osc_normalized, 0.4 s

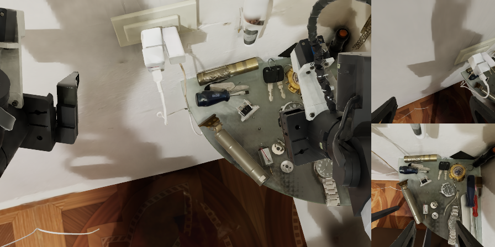R 317 -157 161, 49 22 -84, 39 -92 -1, 52. L 273 173 295, 82 1 -57, -1 -100 -3, 93. Camera 53 -31 807, 34 5 -94, 13 -99 0

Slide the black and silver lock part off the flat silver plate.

[0.143, 0.099, -0.320, 0.020, -0.069, 0.272, -0.10, 0.000, 0.000, 0.000, 0.000, 0.000, 0.000, -1.00]
